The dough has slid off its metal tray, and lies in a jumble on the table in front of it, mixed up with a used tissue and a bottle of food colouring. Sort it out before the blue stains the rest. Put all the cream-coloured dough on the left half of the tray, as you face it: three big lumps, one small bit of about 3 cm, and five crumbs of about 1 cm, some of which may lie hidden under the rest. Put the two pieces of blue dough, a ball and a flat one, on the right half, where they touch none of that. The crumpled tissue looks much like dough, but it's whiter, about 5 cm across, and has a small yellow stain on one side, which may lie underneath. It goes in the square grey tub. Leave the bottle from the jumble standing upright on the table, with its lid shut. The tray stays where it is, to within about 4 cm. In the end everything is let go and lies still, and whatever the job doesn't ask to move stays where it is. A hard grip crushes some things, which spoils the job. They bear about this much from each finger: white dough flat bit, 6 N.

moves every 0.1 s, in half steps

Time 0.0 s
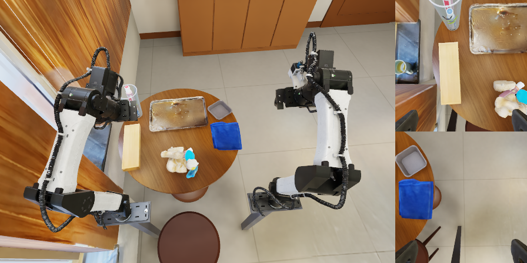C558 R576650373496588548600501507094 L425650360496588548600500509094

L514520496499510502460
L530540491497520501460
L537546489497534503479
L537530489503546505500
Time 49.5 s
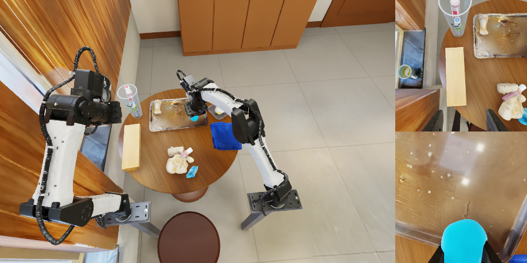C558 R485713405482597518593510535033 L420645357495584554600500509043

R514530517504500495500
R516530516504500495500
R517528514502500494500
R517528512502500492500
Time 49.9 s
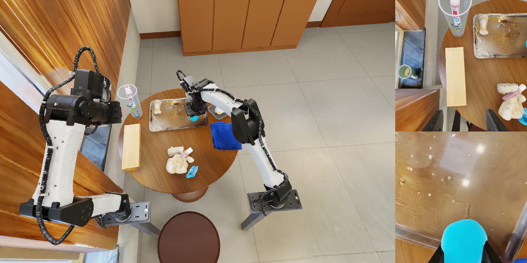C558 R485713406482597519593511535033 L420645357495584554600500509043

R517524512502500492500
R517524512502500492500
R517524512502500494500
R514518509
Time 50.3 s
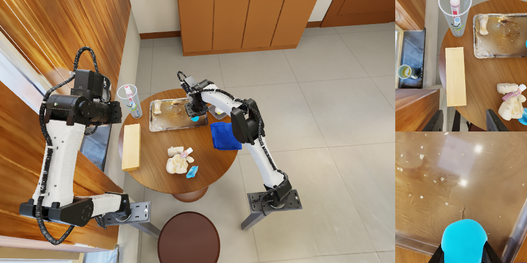C558 R487716407484597519593508536033 L420645357495584554600500509043

R507508504
hold
R498496499
hold
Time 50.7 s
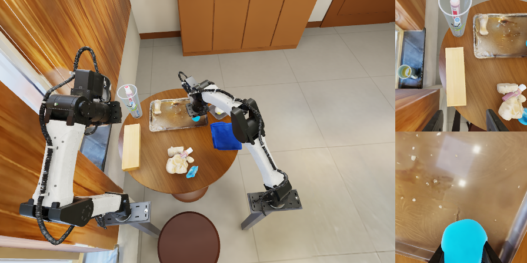C558 R488717408485597520593507536033 L420645357495584554600500509043

hold
R499498497
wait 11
R500496500500500500540
R500496500500500500540
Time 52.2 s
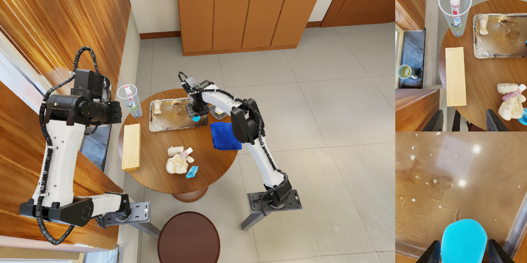C558 R488717408485597520593507536060 L420645357495584554600500509043

R498498499500500500531
R500498500500500500509
R500496500500500500505
hold
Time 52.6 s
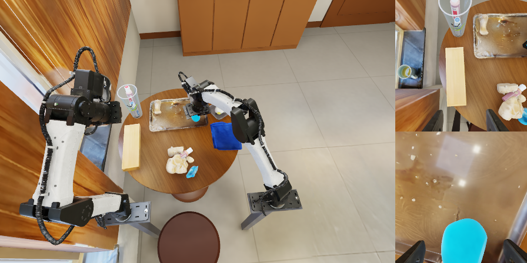C558 R488717408485597520593507536079 L420645357495584554600500509043

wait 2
R503476499
R503454499500496500500
R504424474501486498500
R505406445501474496500
R509426413497470495500
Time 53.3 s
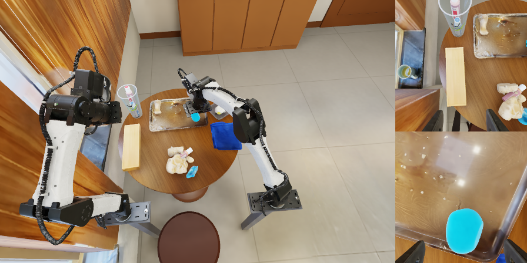C558 R489710405485597520591506540080 L420645357495584554600500509043

R501442396499468496500
R495468387499468497500
R490486419501476498500
R488492431502478501500
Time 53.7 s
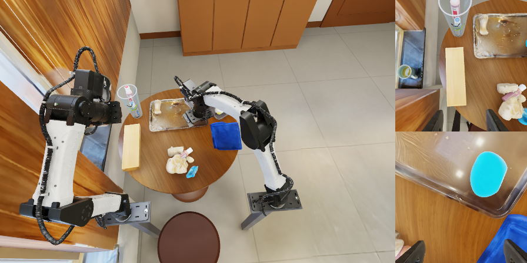C558 R490706389487598514585504552080 L420645357495584554600500509043

R485488434505478504500
R486486418505476504500
R482478438508480507500
R479476439508480509500
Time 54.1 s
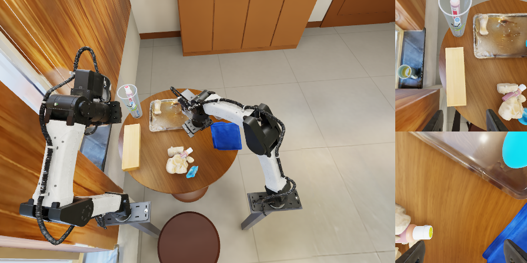C558 R489707377488599512579503561080 L420645357495584554600500509043

R484482438508480507500
R487490421507476504500
R486488437507480504500
R486486439506480506500
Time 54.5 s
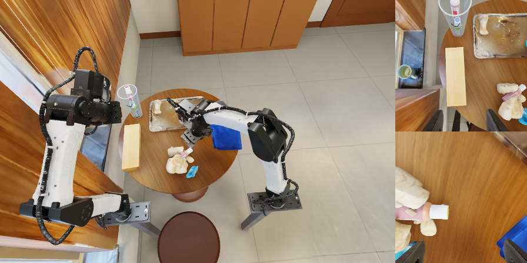C558 R488707365487599510572502569080 L420645357495584554600500509043

R488486438507480504500
R490490419505478504500
R489488436507482504500
R491488436507482504500
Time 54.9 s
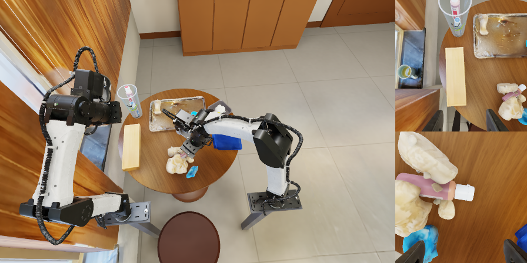C558 R488707353486599509565502576080 L420645357495584554600500509043

R493490437507482504500
R494492427506480502500
R491492436505482504500
R493496450505488504500
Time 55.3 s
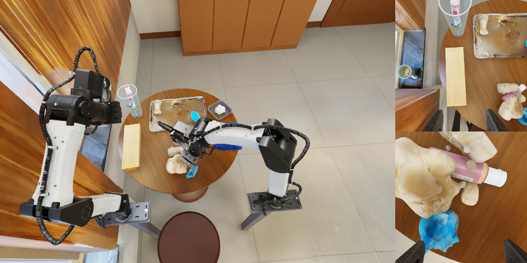C558 R487707342486599508556501583080 L420645357495584554600500509043

R495500461505492504500
R494500465505494504500
R493500468505494506500
R493496475505496506500
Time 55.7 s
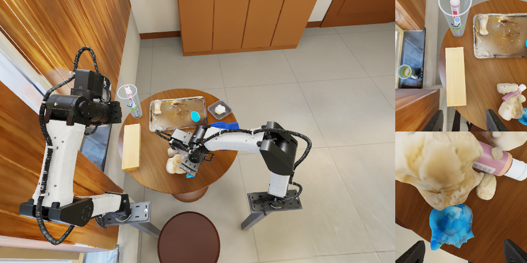C558 R487709336487599507551500586080 L420645357495584554600500509043

R496496480505498506500
R495494484505500506500
R495496482503500505500
R495494482503500505500
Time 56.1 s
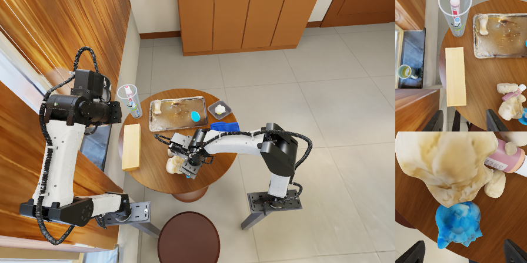C558 R486709334487599507550500587080 L420645357495584554600500509043

R495496484503500505500
R497494489505500506500
R498492493505502506500
R499492497505502506500
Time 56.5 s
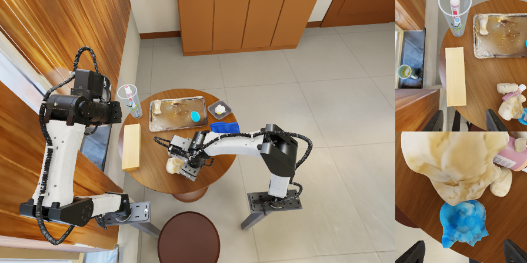C558 R486710332487599507549500587080 L420645357495584554600500509043

R496490499504502508500
R497490497503502505500
R497490497503502505500
R497492497
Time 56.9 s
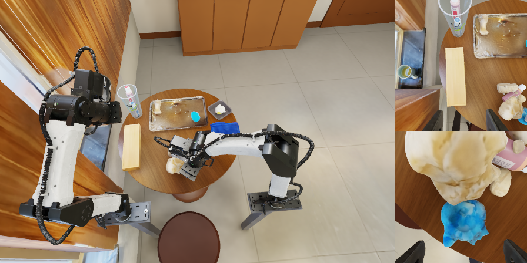C558 R486709332486599508549500587080 L420645357495584554600500509043

R498496499
hold
hold
hold
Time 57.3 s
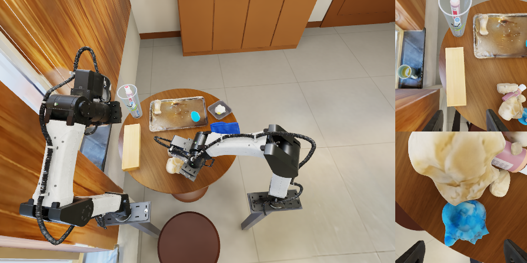C558 R486709332485598509550500587080 L420645357495584554600500509043

R500506500
R499512502
R497518501
R497522503
R497524503
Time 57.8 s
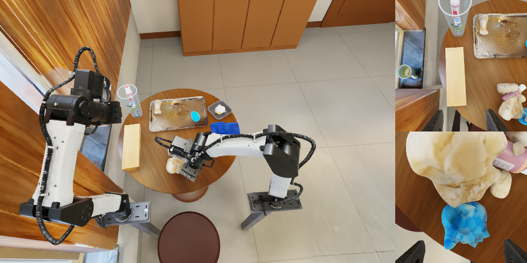C558 R485710332484598509550500587080 L420645357495584554600500509043

R497528503
R497530503
R497532503
R497534503
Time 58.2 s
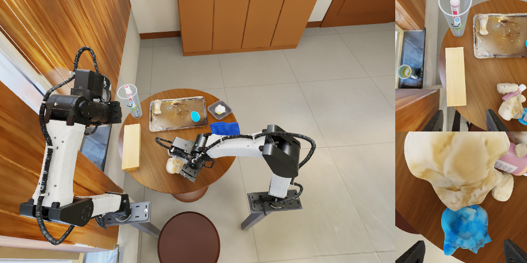C558 R485711332482598510550500587080 L420645357495584554600500509043

R497538503
R499542504497500495500
R501546504498500493500
R501544504498500493500
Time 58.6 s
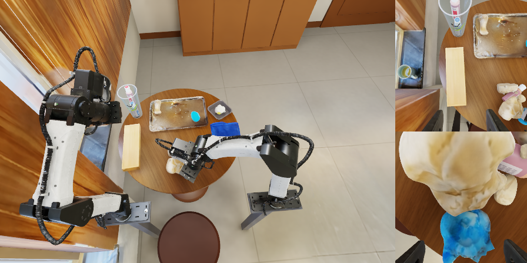C558 R484714332482598510550501587080 L420645357495584554600500509043

R499544504498500493500
R501544504498500493500
R501544504498500493500
R501544504498500493500
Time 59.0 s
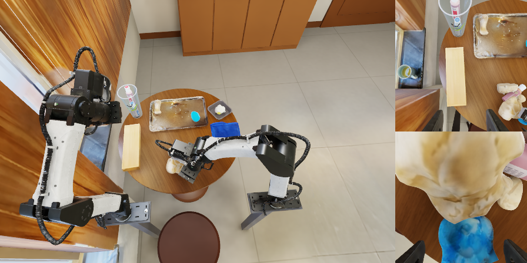C558 R484717332482598510550501587080 L420645357495584554600500509043

R501544504498500493500
R503538505498500493500
R503532503498500493500
R503528503498500493500
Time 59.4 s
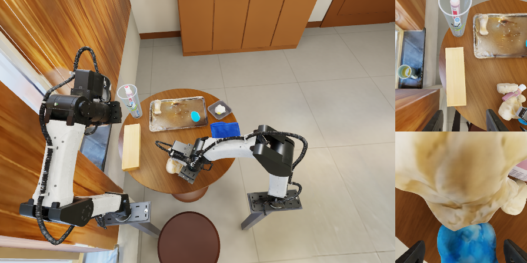C558 R483718333482598510550501587080 L420645357495584554600500509043

R505526504498500493500
R506526502498500493500
R508526502498500493500
R508524502498500493500
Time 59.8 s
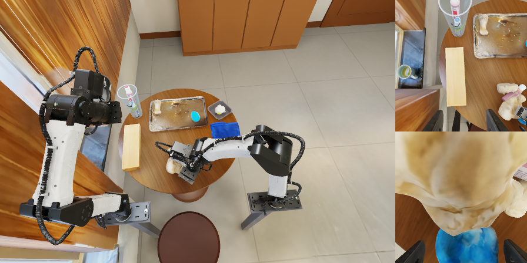C558 R483720333483598509550500587080 L420645357495584554600500509043

R506514502
R502506501
hold
R499500502500498500495
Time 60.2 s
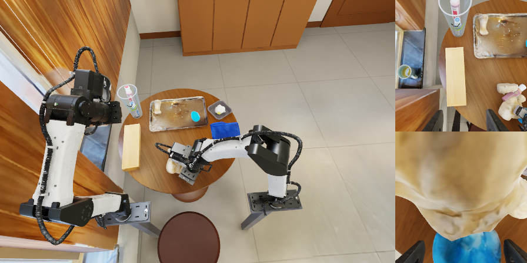C558 R484722333485598509550500587079 L420645357495584554600500509043

R499500502500498500495
R500500500500498500494
R500498500500498500494
R500500500500500500494
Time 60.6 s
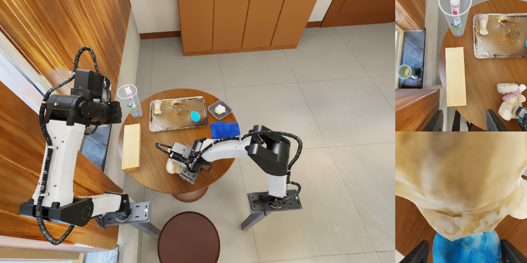C558 R484722333485598509549500587071 L420645357495584554600500509043

R500500500500500500494
R500500500500500500494
R500498500500500500494
R500500500500500500494
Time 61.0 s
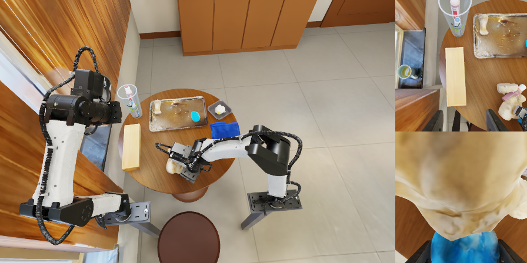C558 R484722333485598509549500587063 L420645357495584554600500509043

R500500500498500499494
R500500500498500499494
R500500500500500500494
R500500500500500500494
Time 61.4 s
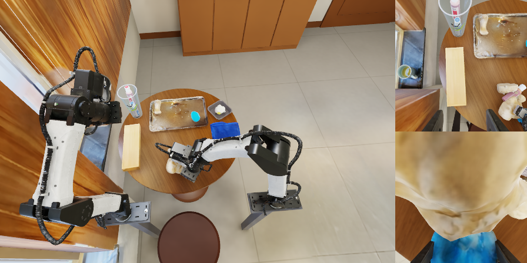C558 R484722333485598509549500587056 L420645357495584554600500509043

R498498499500500500494
R500498500500500500494
R500500500500500500494
R500500500498500499495
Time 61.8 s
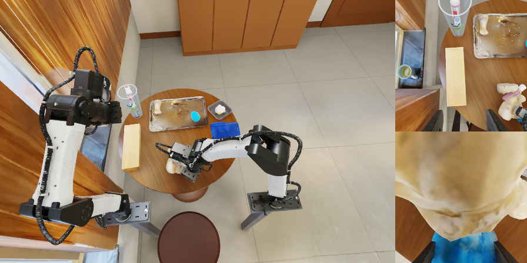C558 R484722333485598509549500587054 L420645357495584554600500509043

R500498500500500500495
R500498500500500500507
hold
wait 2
R500452500499502502500
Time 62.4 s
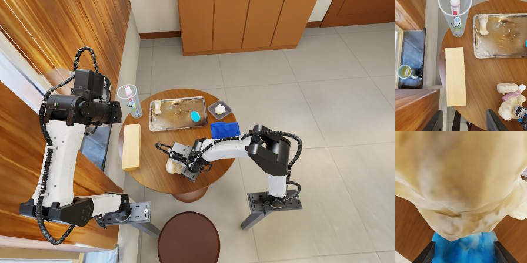C558 R484722333485598509549500587054 L420645357495584554600500509043

R500404500501504503500
R497378535506510508500
R500368567510514516500
R507400590512516516500
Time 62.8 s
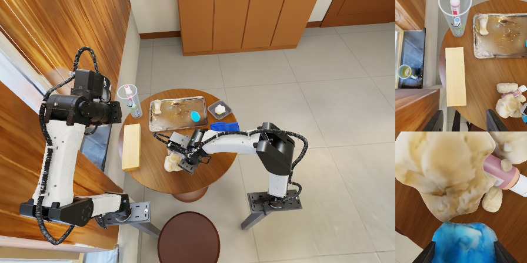C558 R482709339482598511554500584054 L420645357495584554600500509043

R510434595513514512500
R508462588512510510500
R502472559510504507500
R497478564512504508500
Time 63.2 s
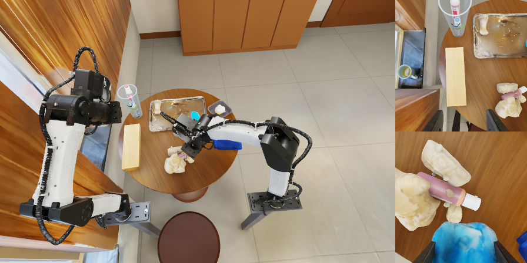C558 R485704353479596516560499580054 L420645357495584554600500509043

R492482573512504508500
R488484591513506511500
R486484577513506512500
R482482578512506514500
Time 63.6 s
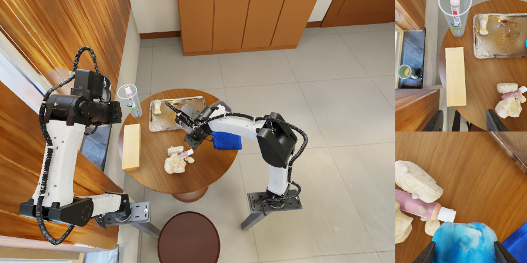C558 R487705364479596520564498577054 L420645357495584554600500509043

R479480581514506515500
R474480597516506517500
R477482579514504515500
R477480579514504515500
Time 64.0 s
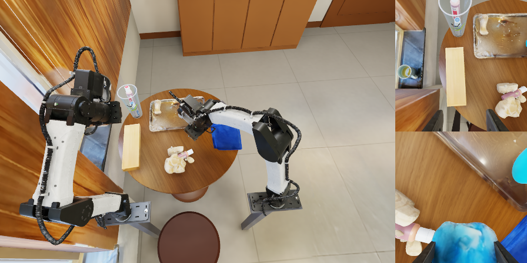C558 R487705376478594525568497573054 L420645357495584554600500509043

R474478582514504517500
R472476596516506517500
R476478578514506517500
R477480579514506517500
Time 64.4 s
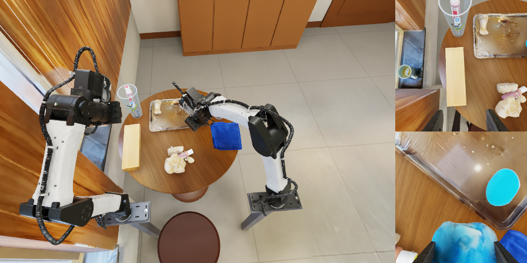C558 R487705388476593529571496570054 L420645357495584554600500509043

R474478582514504517500
R472476596515506519500
R475478580514504517500
R479478579514504517500
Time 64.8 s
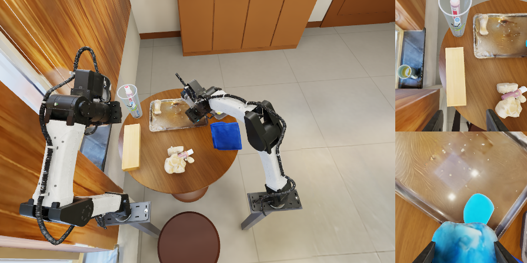C558 R487705400475591534575496566054 L420645357495584554600500509043

R474476582514504517500
R472474596515506519500
R474476576513504519500
R480480578514504517500
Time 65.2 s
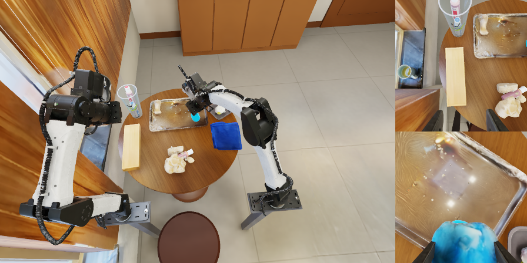C558 R487704411473588539578496562054 L420645357495584554600500509043

R478482583514504517500
R471482598515506519500
R477486574512504516500
R481508553512504516500
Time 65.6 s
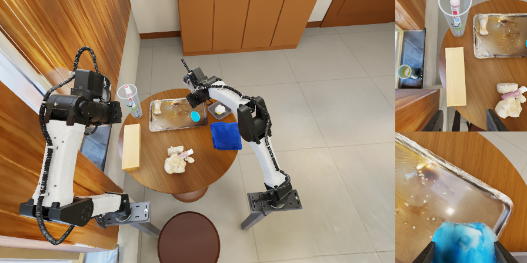C558 R487705424472586543581497559054 L420645357495584554600500509043

R479522535512504516500
R475528534512504516500
R476536530510504516500
R476534528510504516500
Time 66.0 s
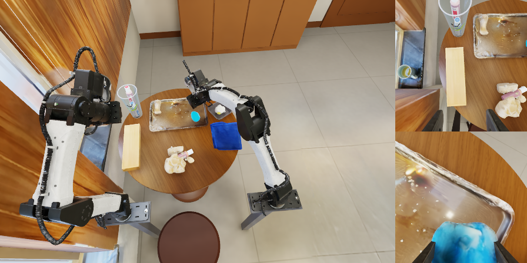C558 R486711427471584546582497558054 L420645357495584554600500509043

R478522523508504513500
R479512521508504513500
R479508519508504513500
R483510516507502513500
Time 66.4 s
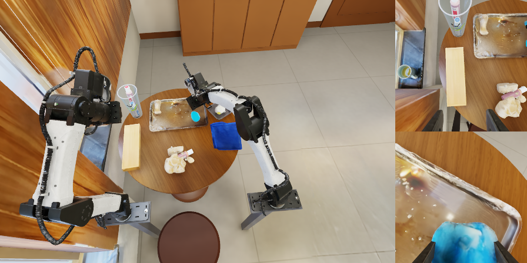C558 R485714428470582548582497557054 L420645357495584554600500509043

R484516512505502510500
R486520510505502510500
R486518510505502510500
R486512510505502510500
